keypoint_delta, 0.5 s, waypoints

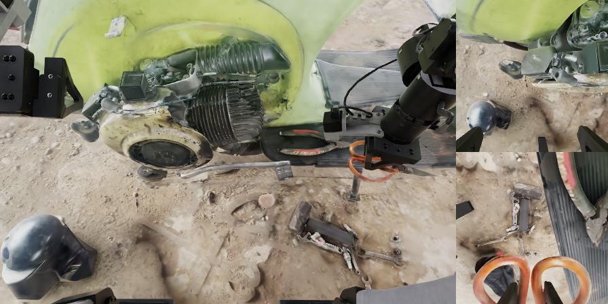R 280 399 227, 1 100 -4, 31 4 95, 26. L -253 239 226, -1 87 49, 100 1 0, 92. Camera 755, 1 86 52, 100 -1 0

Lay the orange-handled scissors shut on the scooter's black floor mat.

R545517559508501512491498505 L500500500
